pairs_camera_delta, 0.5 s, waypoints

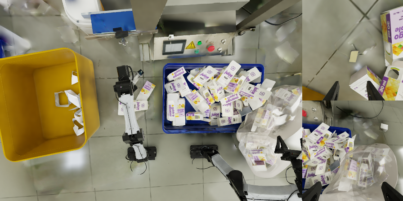R 639 180 713, 13 -81 56, 99 7 -13, 95. L -137 -95 948, -7 -14 99, 68 72 15, 44. Camera 1063, 6 11 -99

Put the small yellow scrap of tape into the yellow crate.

R: position x=+0 y=+0 z=+0 rotation rx=+0.0 ry=+0.0 rz=+0.0 | L: position x=-7 y=-9 z=+88 rotation rx=-3.6 ry=-0.6 rz=+10.1 grip=-1
